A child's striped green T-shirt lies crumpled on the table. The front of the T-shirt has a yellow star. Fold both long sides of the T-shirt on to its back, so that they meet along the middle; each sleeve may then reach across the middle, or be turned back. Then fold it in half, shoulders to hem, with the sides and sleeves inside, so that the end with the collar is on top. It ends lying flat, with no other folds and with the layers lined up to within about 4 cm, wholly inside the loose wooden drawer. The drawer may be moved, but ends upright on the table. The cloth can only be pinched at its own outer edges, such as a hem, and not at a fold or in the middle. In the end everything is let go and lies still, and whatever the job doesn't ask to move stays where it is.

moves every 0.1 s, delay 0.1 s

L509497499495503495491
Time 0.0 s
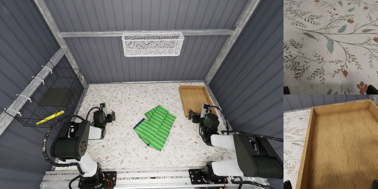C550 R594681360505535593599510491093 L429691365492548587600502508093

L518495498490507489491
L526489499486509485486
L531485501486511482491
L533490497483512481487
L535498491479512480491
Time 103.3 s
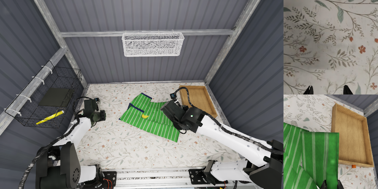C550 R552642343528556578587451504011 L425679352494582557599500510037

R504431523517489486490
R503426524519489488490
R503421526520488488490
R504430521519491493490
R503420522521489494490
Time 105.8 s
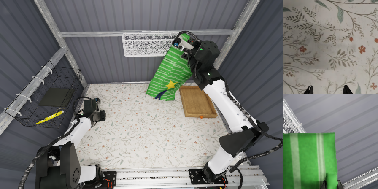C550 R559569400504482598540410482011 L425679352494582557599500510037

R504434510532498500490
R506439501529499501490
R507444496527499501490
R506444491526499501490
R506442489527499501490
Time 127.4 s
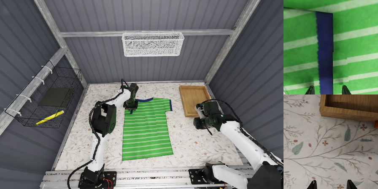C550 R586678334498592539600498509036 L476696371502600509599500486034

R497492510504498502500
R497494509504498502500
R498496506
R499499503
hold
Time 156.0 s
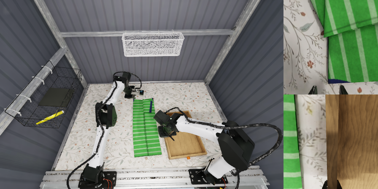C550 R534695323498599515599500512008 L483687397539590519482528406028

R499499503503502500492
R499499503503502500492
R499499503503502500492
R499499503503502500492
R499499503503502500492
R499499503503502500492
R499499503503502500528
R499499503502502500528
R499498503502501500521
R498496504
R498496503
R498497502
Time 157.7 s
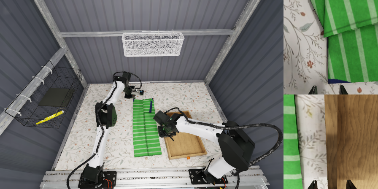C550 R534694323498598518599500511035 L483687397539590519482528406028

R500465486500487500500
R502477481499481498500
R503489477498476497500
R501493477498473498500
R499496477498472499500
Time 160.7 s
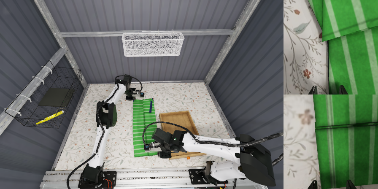C550 R521694296474596503495495600035 L484694399539589522480531407028

R499516491495496500500 L500507500
R500513490495496500500 L500507500
R501511490495497500500 L500505500
R501510490495497500500 L500505500
R502510490495497500500 L500505500
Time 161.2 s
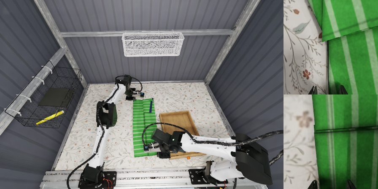C550 R520696296474596503495495600035 L484695399539589522480531407028

R503510490495497500500 L500504500
R502508492496497499500 L500503500
R501504495497498500500 L499503499
R501503496 L499503498
R501503497 L498502498
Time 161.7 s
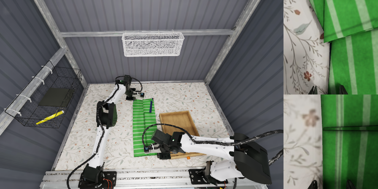C550 R520697294473596500492498600035 L484695400540589523480532407028

R502503498 L498502497
R503503498 L498502497
R503503499 L498502497
R503503499 L498502498
R503503499 L499502498
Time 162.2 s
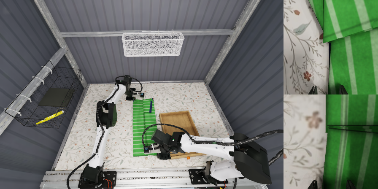C550 R520697294472596498491499600035 L484695400540589522480532407028

R503503499 L499502498
R503503499 L499502498
R503503499 L499502498
R503503499 L499502498
R503503500 L499502498
R503503500 L499502499
R503503500 L499502499
R503503499 L499502499
R503503500
R503503500
R503503500
R503503500500501498465 L499501500500499500472
R503503500500501498465 L499501500500499500472
R505504500500501497485 L500500502501500500490
R506503500500501497488 L501499502501500500490
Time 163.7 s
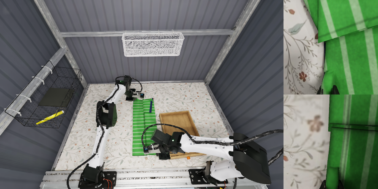C550 R519697294471596498491500600013 L484696399540589521480531407012

R507503500500501497488 L501499503501500500490
R507503500500501497488 L500499503
R507503500500501497490 L500499503
R507504500500501497490 L500499503
R507503500500501497490 L500499503
R507504500500501497490 L501499502
R507503500500501497490 L501499502
R507503500500501497490 L501500502
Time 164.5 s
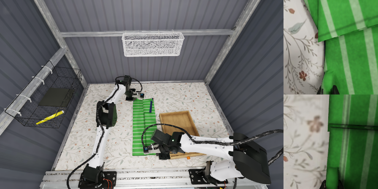C550 R519697294471596498491499600012 L484696399539590521480531407012

R507503500500501497490 L501499503
R507503500500501497490 L501499502
R507503500500501497490 L501500502
R507503500500501497490 L501502501
R507503500500501497490 L501502501
R507504500500501497490
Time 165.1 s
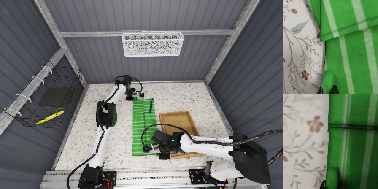C550 R519697294471596498491499600012 L484695399539589521480531407012

R507503500500501497490
R507503500500501497490
R507503500500501497490
R507503500500501497490 L501499501501500499514
R507504500500501497490 L501500501501500500507
R507503500500501497490
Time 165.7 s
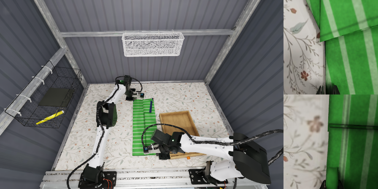C550 R519697294471596498491499600012 L484696400539589522480532407017

R507503500500501497490 L500501497
R507503500500501497490 L500501497
R507503500500501497490 L500501497
R507503500500501497490 L500501497
R507503500500501497490 L499502497497500500500
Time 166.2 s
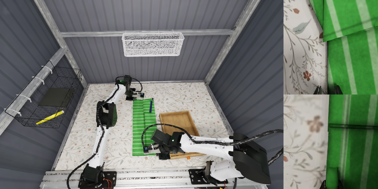C550 R519697294471596498491499600012 L484696400540589523480533408018

R507503500500501497490 L499504496495500501500
R507503500500501497490 L499503496495500501500
R507503500500501497490 L499503496496500501500
R507503500500501497490 L499503495496500500500
R507503500500501497490 L499503496497500500500
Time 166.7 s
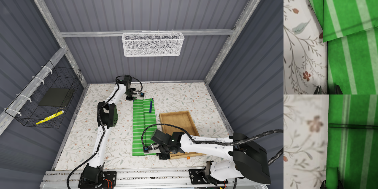C550 R519697294471596498491499600012 L484696400539590521480531407018

R507503500500501497490 L499503497497500500482
R507503500500501497490 L499503498498500500482
R507503500500501497490 L500502499498500500490
R507503500500501497490 L500502498499500500490
R507503500500501497490 L500502499499500500490
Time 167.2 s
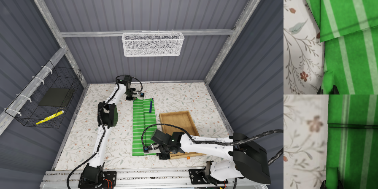C550 R519697294471596498491499600012 L484696399539590519480529406012

R507503500500501497490 L500502499
R507503500500501497490 L500502499
R507503500500501497490 L500502499
R507503500500501497490 L500502499
R507503500500501497490 L500502499
R507503500500501497490 L500501499
R507503500500501497490 L500502499
R507503500500501497490 L500502499
R507503500500501497490
R506503500500501497490
R507503500500501497490
R507503500500501497490
R507503500500501497490
R507486502504501497490 L499485496508500498490
R507469505508501497490 L498469492516500497490
R506448512512501498490 L499445488522499496490
R502428520517502501490 L502425494528500495490
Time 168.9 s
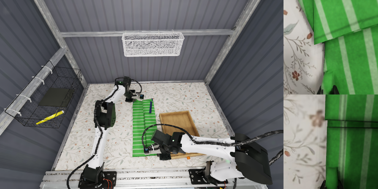C550 R521695293474597498490499599012 L483696394540589520480530407012

R497438522516503503490 L505427509527500495490
R500437525517503502490 L508414507528500495490
R504437525517502500490 L509409504528500495490
R504447521514502500490 L506426501522500496490
R503437524516501503490 L507415500523500496490
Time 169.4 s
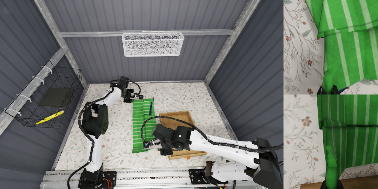C550 R519675299473595512491484598012 L483679388543583535481546413012

R505432526518502502490 L506410498524499495490
R504442522515502502490 L504426497520499496490
R504435525517502503490 L504417494522499496490
R507433526517502502490 L504411492523498496490
R507443523515502502490 L503426494520498496490
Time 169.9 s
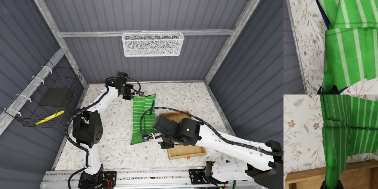C550 R518657305471592525490471595012 L485660384546576546482558421012

R506437526517503503490 L503417490521498496490
R508437526517503500490 L502414487521498495490
R507446523515503501490 L501428490518498496490
R520443526516503502490 L513423488520496496490
R536446526516503501490 L523420486521494496490
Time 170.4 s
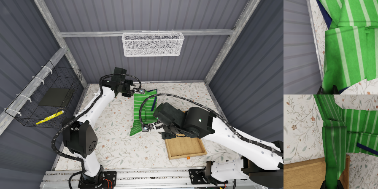C550 R517638312469587538490457590011 L487642379548569555484569429012

R532452523514503502490 L521429490519495496490
R537459517513502504490 L523434494518493495490
R543469511511500504490 L523443499516491495490
R550474510510500503490 L527449501516489495490
R538477507509500504490 L523453502515491495490
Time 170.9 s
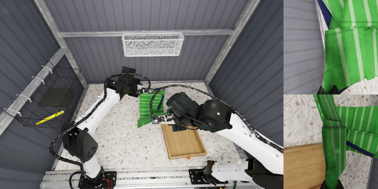C550 R530629319471584546491450586011 L499633374545565561484574434012

R534481505508498503490 L525460506513490494490
R536485506507498503490 L526463510513489494490
R543486508507499503490 L532463510513488494490
R533483505508499504490 L525462508513490494490
R531482503509496504490 L526460507513490493490
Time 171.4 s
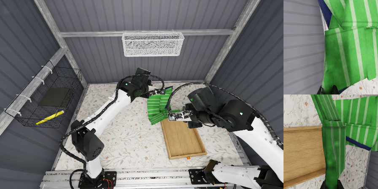C550 R547628323473583549492448585011 L513632372541563565487575436012

R532484504508496504490 L525459507513489493490
R541485507508497503490 L531459508513488493490
R528483504508496503490 L523463505511489493490
R526489499507494502490 L524467503510490493490
R527497496505494502490 L522469503509488493490
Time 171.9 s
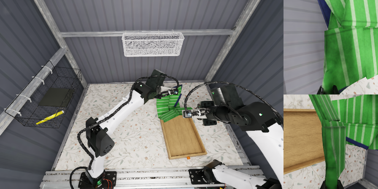C550 R561627325472582551493446584011 L527631371537561570490578438012

R537502496503496502490 L528467504509488493490
R529510491501495501490 L522472502506489493490
R517518486499493501490 L515478497503490493490
R509526481496492500490 L505481497501490494490
R505515485499495500490 L499477500503491494490
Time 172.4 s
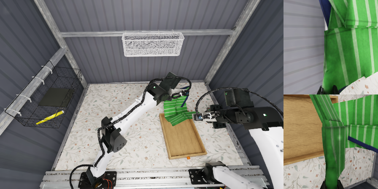C550 R574637323471585544493452587011 L539634370533562571494576436012

R503515486499497500490 L496477501503492493490
R501519485498498500490 L494480500502494493490
R502528483495499500490 L496481500501494493490
R503518489 L498479501503495493490
R503518491498500500490 L501481500502496493490
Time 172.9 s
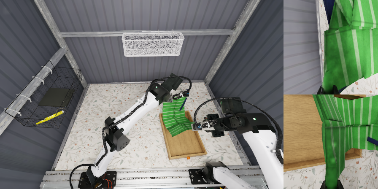C550 R575650316470590531488464593011 L538637368528568568497571430012

R503520491498500500490 L501482500501496492490
R503528488496501499490 L502483499501496492490
R503520492498501499490 L502480500502497492490
R503520494498501499490 L503479500502497492490
R504523494498501499490 L504480500502497492490
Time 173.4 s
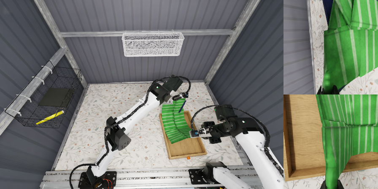C550 R576663310471593520488475596011 L537642366526573564499566425012

R505532491495501498490 L504482500501497492490
R505523494498501498490 L503481501503498492490
R505522497498501498490 L503480501503498492490
R505527498498501498490 L503480501503498492490
R506533496495501497490 L504478501503498492490
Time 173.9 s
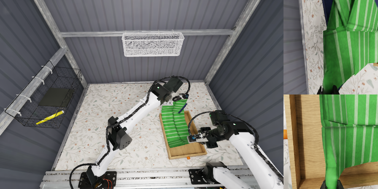C550 R576676306471595511487485598011 L538645365526576559500561421012

R506526498497501497490 L503478502503498493490
R506520502499501497490 L503479502504498494490
R506518503500501497490 L503479503504498494490
R507516503500501497490 L502478503504498493490
R507514503500501497490 L503478504505498493490
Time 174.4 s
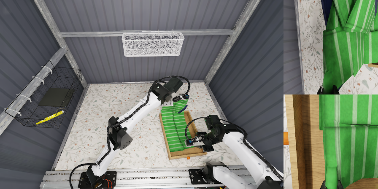C550 R576688302471596501487495599011 L538647364527578556501558419012

R507511504501501497490 L503477504505498493490
R506508504502501497490 L503478504505499494490
R506507503502501497490 L503478505505499494490
R506506503501501497490 L503478505506499494490
R506506503501501497490 L503478505506498494490
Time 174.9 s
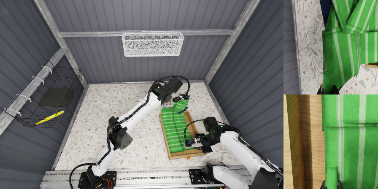C550 R576693302471596499487498599011 L538647363527579555502556417012

R506506503501501497490 L503477505506498494490
R506503503501501497490 L503477505506498494490
R506500503502501497490 L503477506506498494490
R506498504502501497490 L503477506506498494490
R506498503502501497490 L503477506506499494490
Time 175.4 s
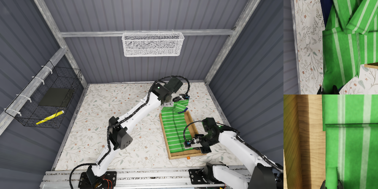C550 R576696302471596497487499599011 L538647363527579554502556417012

R506498503502502497490 L503479505506499495490
R506498503502502497490 L502482504505499496490
R505498503502501497490 L500484503504499497490
R504498502501501497490 L499486502503499498490
R503498501 L499490501
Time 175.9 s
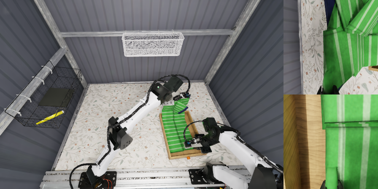C550 R577696302473596499487498599011 L539644364529576557505559419012

R502499501 L499494500
R501499501 L498499499
L498502498
L498503498
L498503498
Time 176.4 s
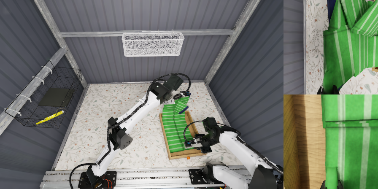C550 R578696302474597500488497599011 L539641365530575559507560421012

L498503499
L498503498
L499502498
L499502499
hold
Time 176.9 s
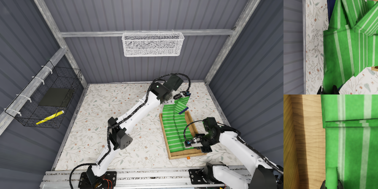C550 R578696303475597500488497599011 L539642364530575559506560420012

hold
hold
hold
hold
hold
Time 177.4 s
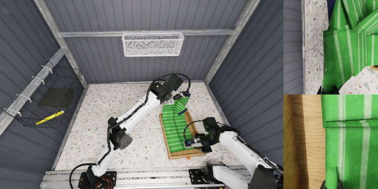C550 R578696303475597500488497599011 L539642364530575559506560420012

hold
hold
hold
hold
hold
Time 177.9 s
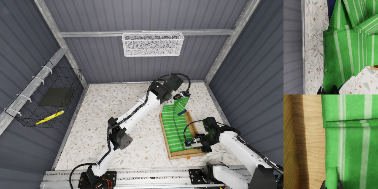C550 R578696303475597499488498599011 L539642364530575559506560420012

hold
hold
hold
hold
hold
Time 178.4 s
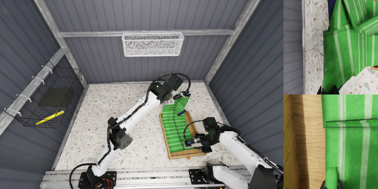C550 R578696302475597499488498599011 L539642364530575559506560420012

hold
hold
R500499500500500501515
R500499500500500501515
R500499500500500501512
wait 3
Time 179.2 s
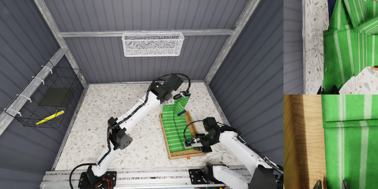C550 R578695302475597499488498599025 L539642364530575559506560420012

hold
hold
R504486500
R508472500
R511462500
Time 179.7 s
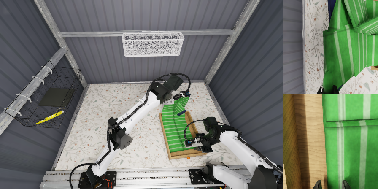C550 R579693303474597499489498599025 L539642364530575559506560420012

R513462498500503499500 L503501485498499499490
R514466494497506500500 L506501470496497499490
R515469494496509500500 L507501457494496499490
R511479494496507500500 L506492463496496498490
R510483495496508500500 L501492463498495498490
